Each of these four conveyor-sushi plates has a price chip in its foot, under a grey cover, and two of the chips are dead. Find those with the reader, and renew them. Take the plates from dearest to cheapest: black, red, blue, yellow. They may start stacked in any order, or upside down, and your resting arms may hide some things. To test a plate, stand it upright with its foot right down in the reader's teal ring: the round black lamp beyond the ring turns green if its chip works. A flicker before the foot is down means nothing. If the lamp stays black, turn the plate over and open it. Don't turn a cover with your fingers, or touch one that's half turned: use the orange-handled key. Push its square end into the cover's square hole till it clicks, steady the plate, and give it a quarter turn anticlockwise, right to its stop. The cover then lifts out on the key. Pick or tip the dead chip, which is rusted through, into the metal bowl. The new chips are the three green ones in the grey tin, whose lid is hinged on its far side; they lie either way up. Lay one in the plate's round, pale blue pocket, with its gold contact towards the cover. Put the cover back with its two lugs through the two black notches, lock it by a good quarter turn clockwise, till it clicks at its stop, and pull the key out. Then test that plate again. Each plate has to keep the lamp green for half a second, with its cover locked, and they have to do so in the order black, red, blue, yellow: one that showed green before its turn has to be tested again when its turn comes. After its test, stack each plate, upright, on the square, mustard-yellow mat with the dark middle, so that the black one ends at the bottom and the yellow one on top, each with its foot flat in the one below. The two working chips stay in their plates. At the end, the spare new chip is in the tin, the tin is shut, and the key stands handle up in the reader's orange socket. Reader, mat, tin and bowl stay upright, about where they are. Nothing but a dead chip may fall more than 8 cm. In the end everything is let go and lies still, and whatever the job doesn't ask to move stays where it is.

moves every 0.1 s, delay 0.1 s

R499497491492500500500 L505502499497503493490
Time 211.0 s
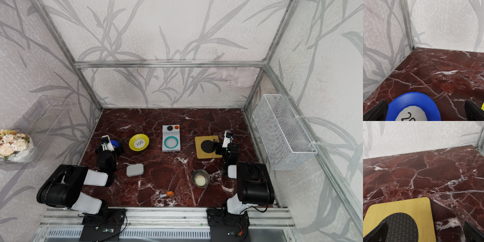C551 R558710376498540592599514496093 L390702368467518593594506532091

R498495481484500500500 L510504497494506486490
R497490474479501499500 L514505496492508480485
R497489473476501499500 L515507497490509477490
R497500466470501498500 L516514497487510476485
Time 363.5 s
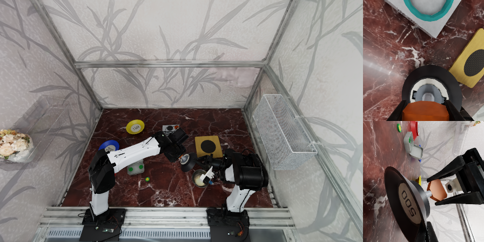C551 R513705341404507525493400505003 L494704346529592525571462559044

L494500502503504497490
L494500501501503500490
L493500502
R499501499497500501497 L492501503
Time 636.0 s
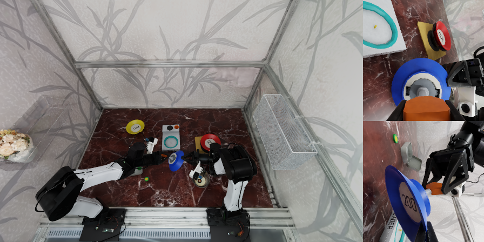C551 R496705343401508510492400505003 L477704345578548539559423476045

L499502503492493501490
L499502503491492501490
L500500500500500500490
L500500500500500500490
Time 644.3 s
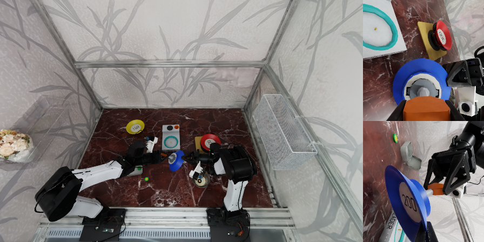C551 R496705343401508510492400504003 L476703346579549537560425473044

L499499500
L498498500
L498499500
hold
L500502498
L501502497
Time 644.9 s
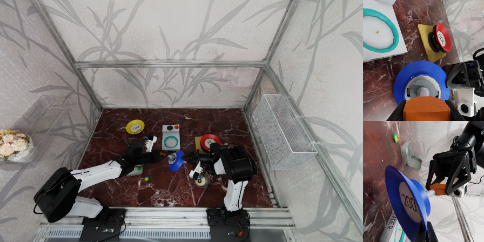C551 R496705343401508510492400505003 L475702347579548539560425473044

L501502497
L501502497
L501502497
L501502497
L501502497
L501502497
L501502498
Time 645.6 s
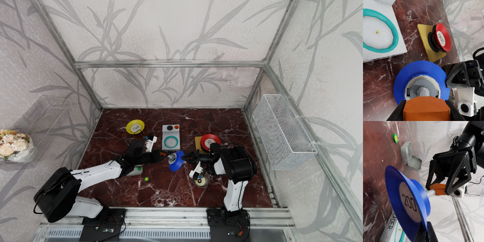C551 R496705343401508510492400505003 L475702346579548538560425472044

L501502498
L500503498
L500502499
L500502499
L500502499
L500502500
L499502500
L499502500
L500502500
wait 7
L498501500
L497499500
L497498500
L496497500
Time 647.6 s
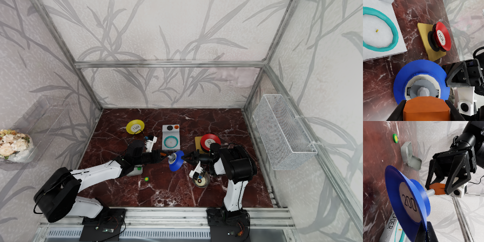C551 R496705343401508510492400505003 L475703346579549537560425473044

L492491500
L489486501
L483478501
L479472501
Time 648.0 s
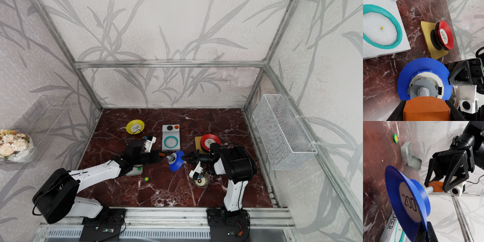C551 R496705343401508510492400505003 L471701346578550537561425474044

L485476501
L493483500
L500489499
L500492500
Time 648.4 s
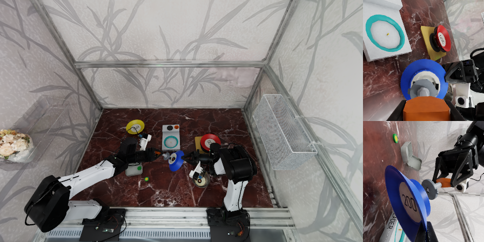C551 R496705343401508510492400505003 L468698346578550537561425474044

L500490501
L500489502
L500489503
L500490503
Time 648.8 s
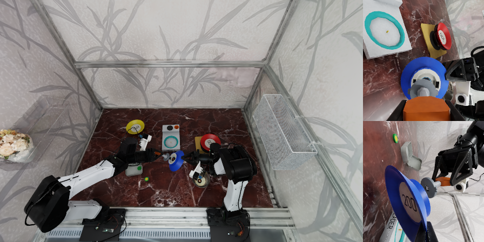C551 R496705343401508510492400505003 L468697346579550537560425473044

L500494502
L500498500
hold
hold
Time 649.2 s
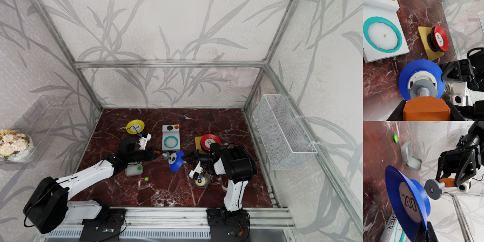C551 R496705343401508510492400505003 L468696346579549537560425472044

R505492496494505499497 L495506506502500508490
R511485492488510497497 L489513512505500515490
R515478488483515496497 L485519517507500521490
R518477489480519494497 L481529518506500526490
R519486491475521493497 L478537517504501529490
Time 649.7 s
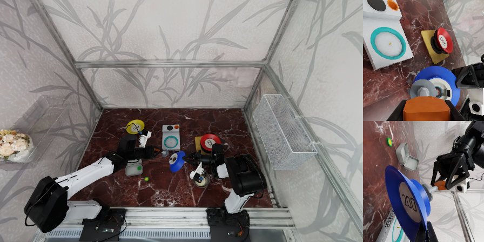C551 R498696339402510517492401511003 L466696351573555540568435466044

R520495491471522492497 L476538518503502530490
R521502490468523492497 L474538518503503530490
R521507489467523492497 L473537518503504530490
R525506487467523492497 L474536515502506530490
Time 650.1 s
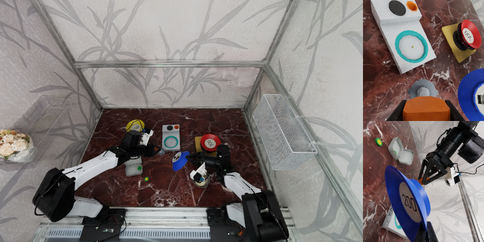C551 R503688336407520532490405531003 L460704357558570542581457460044

R528504485468523492497 L476533513501507530490
R530501484470523492497 L477532512501507530490
R531501481471523492497 L476532511500507530490
R532507478470522492497 L480532505499505523490
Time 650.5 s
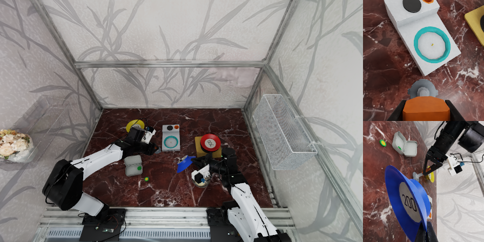C551 R510685331416534543493415553003 L455709363542580542586480452044

R533511476470522492497 L485531500497503516490
R532513475471522493497 L489528496497501510490
R530513474472521493497 L492526496497500507490
R529512474473521493497 L493525495497499505490
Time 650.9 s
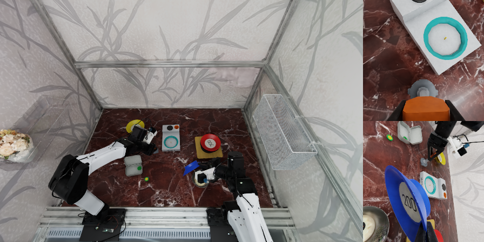C551 R519685324428550549501430571003 L453713364536584541585488449044

R529511475473520492497 L493525495497499504490
R529511474475520492497 L493526494496499504490
R529511474476519492497 L494525495496499504490
R520510479483514495497 L494523495496499504490
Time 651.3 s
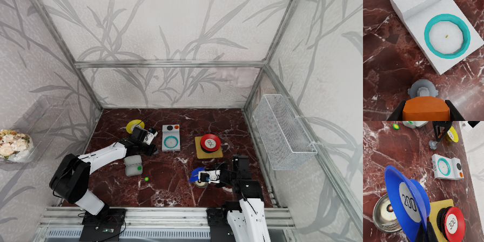C551 R527687318442566548511448585003 L453715364536584541585489449044

R512507485489509497497 L494522495496498504490
R506507493487506501497 L493520494496498504514
R506506500484506505497 L493520494496498504508
R505506505480507507497 L493520494496498504507
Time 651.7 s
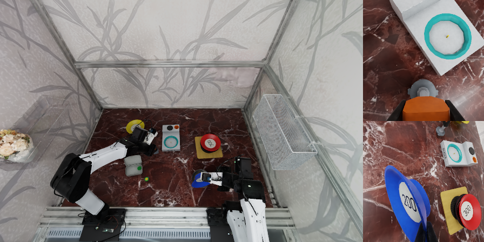C551 R531691316446574540520464591003 L453715365536584541585489449053

R502506505479506509497 L493521493496498504500
R498504503480504509497 L493519493496499504500
R498502503480506509497 L495513495497499503500
R497503503479507508497 L498504498
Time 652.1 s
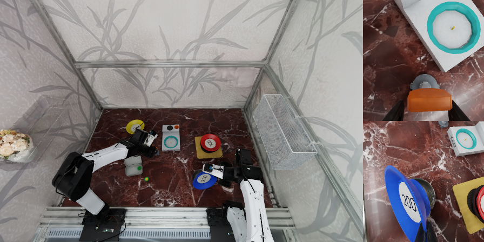C551 R532695319443578526526487596003 L451720363533586539586490450052

R497504503478508507497
R497506502477509506497 L499497497499500500509
R496506502477509504497 L498493495499500500509
R496507501476510502497 L495486492499500500506
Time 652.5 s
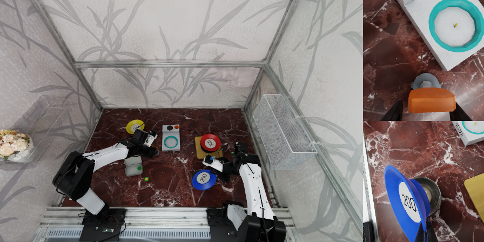C551 R533698322441580514533508594003 L451720363532586539586491450060

R496508500475509500497 L492478489
R497508499475510498497 L490469487
R498507499474511496497 L490465487
R498503496481508496497 L492478476495498501495
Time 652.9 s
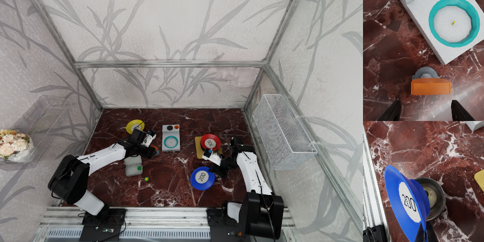C551 R531701325442581501540528587003 L449715360532586539586491450061

R499500493487506497497 L494490466488496503495
R500498490492503498497 L496499457483494505490
R500498490494502498497 L497502451480493506492
R500498491495501499497 L498497462485493504500
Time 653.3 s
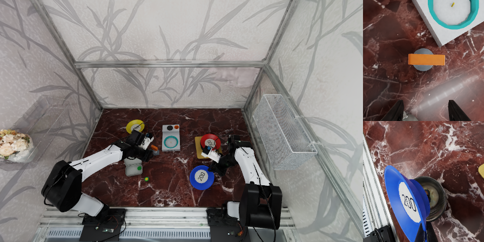C551 R531702325443582497545534583003 L447716349526593527589488455050

R493494489501498500497 L497495462486492505488
R487489488508495502497 L497495460487491506488
R485488489511494503497 L498495461488492507493
R482489488514493505497 L496496458487491509500
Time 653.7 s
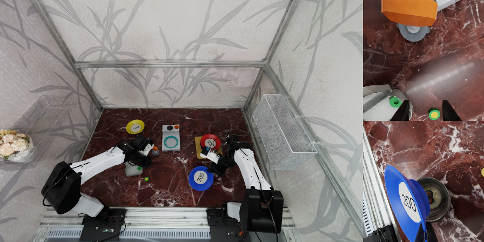C551 R529699323444583500541528587003 L447717337519597515592488462038

R479491490515493507497 L493498456487490511500
R480493492513494508497 L493497463489491510500
R478490496516493509497 L493497464490491511500
R475489497518492510497 L492498464490490512500
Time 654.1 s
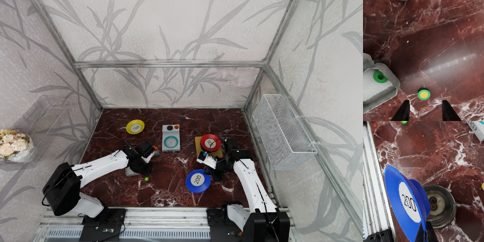C551 R524696319441580507534517592003 L447719326509599505595493469038

R471488499521490511497 L492497473492492510500
R469486501523490512497 L493496483494494507500
R469487506523490511497 L493495492496496504500
R469488509524489511497 L495495496498497503500
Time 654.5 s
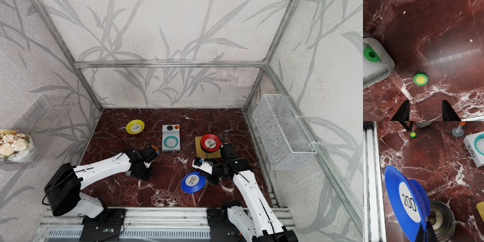C551 R516693317435574516522499598003 L446719320503600500596497474038

R469488513525489511497 L496495497498498503500
R470489516526489511497 L496495497498499503500
R469488518527489511497 L496496497
R469487521528489511497 L497498497
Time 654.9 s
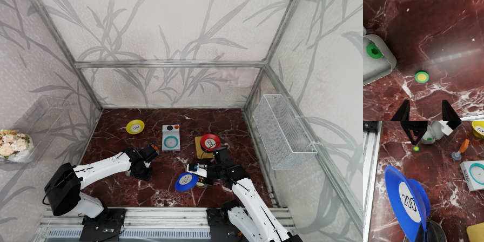C551 R508693318427566521510480598003 L446718320502600500597498475038

R469486524530489511497 L497499497
R469486526531489510497
R469488527532488510497
R470488527533488510497
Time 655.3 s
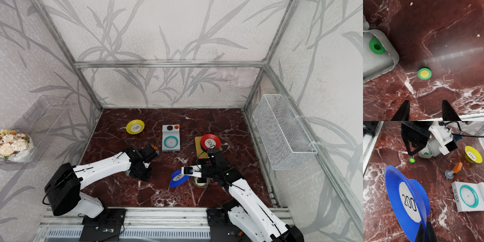C551 R499693323420555524500459591003 L445718319500600498597500475038

R474488527534488511497 L502499501
R475486526535487511497
R478485524536486512497
R480485522536485512497
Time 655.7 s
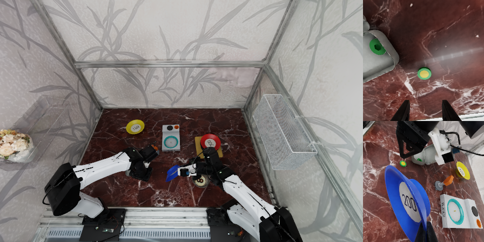C551 R493696329415545526492440580003 L445718319500600499597499475038

R485487520537485512497
R489488519537485512497
R495489520537486512497
R497490518538485512497
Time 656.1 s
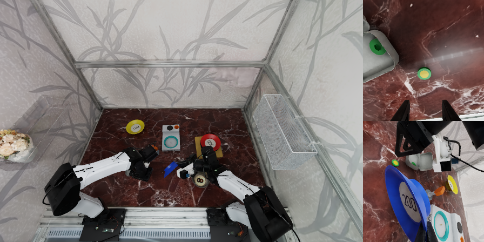C551 R490699334410535524488425565003 L445718319500600499597499475038

R501492516538485512497
R504494514539484511497
R507494512537485510497
R508492509535486510497
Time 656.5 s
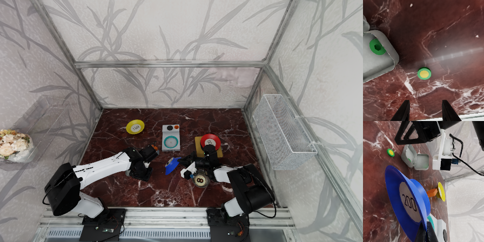C551 R492704339405524520487411545003 L445718319500600499597499475038

R507490506532488509497
R504486504527490507497
R503486504524492506497
R504488505521493505497
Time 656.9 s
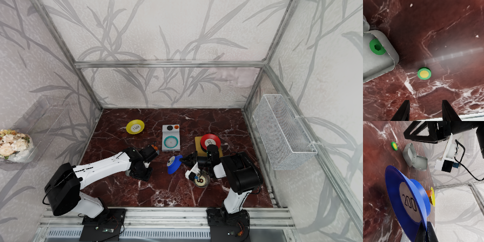C551 R493705341402515514489404525003 L445718319500600499597499475038

R505495505519494505497
R506497505517495504497
R506497504517495504497
R506495504517495504497
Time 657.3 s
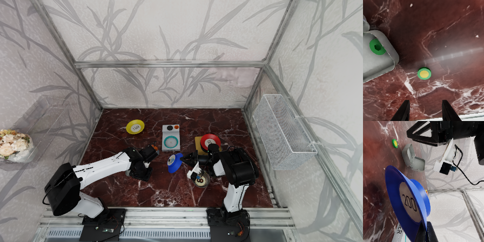C551 R494706342401511511491402517003 L445718319500600499597499475038

R505495503514497503497
R503494501511498502497
R503493500509499502497
R503494501508499502497
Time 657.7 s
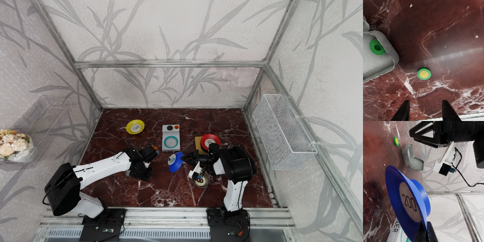C551 R495706343401509509492401511003 L445718319500600499597499475038

R503494501507499502497
R503495501507500501497
R502496501505500501497
R501498501504500500497
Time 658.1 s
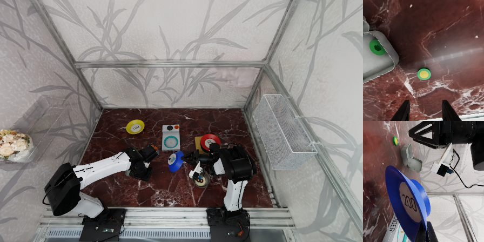C551 R495705343401508509493400506003 L445718319500600499597499475038

hold
hold
hold
hold
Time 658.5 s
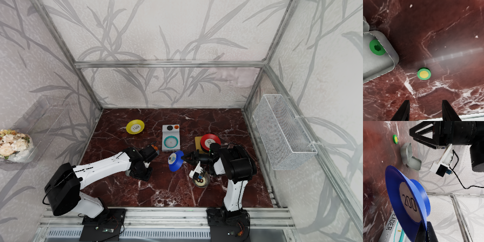C551 R496705343401508509493400504003 L445718319500600499597499475038

L499507502
L499514505
L499519505
L496523505
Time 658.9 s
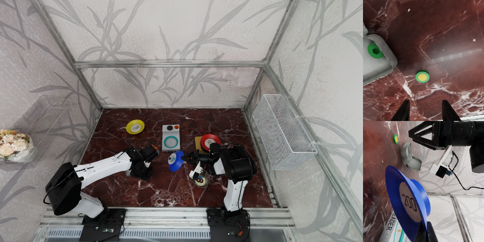C551 R496705343401508509493400504003 L446720321501600500597499475038

L495518502
L496511501
L497510500
L496513498
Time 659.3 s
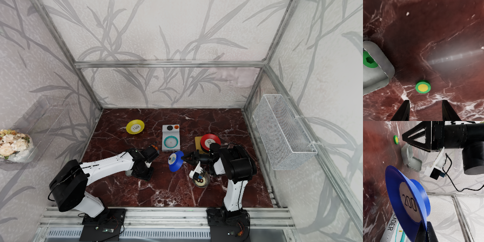C551 R496705343401508509492400505003 L447723322502600500597498476038

L494516497
L494517497
L495515498
L495514498
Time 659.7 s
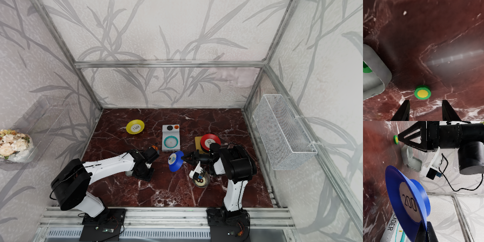C551 R496705343401508509492400505003 L446727322501600500597499475038

L495511498
L495508497
L495509497
L494510497
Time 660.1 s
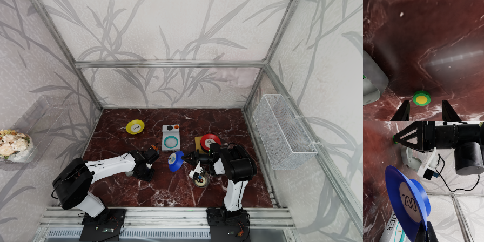C551 R496705343401508509492400504003 L447728322502600500597498475038

L493512496
L493513496
L494510496
L494508497
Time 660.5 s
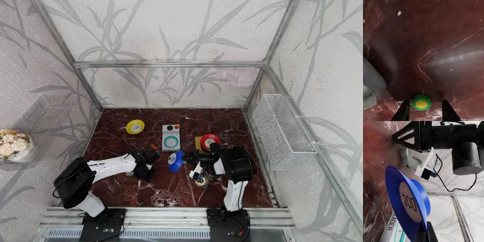C551 R496705343401508509492400504003 L447730322502600500597498475038

L494506497
L494506496
L493506496
L493506496
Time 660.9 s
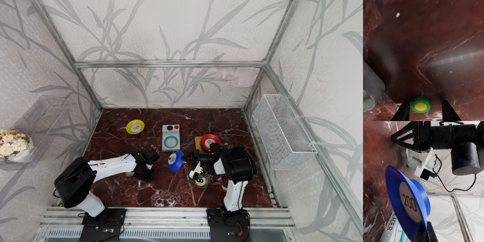C551 R496705343401508509492400504003 L447730322502600500597498475038

L494505496499500501495
L496503498499500501495
L497501499500500500492
L497501499500500501492
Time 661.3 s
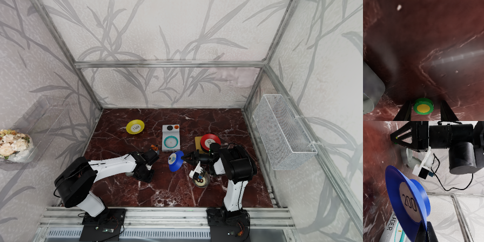C551 R496705343401508509492400504003 L446731322501600499597498475031

L497501498500500501492
L498501498500500501492
L498501498499500501492
L498501498499500501492
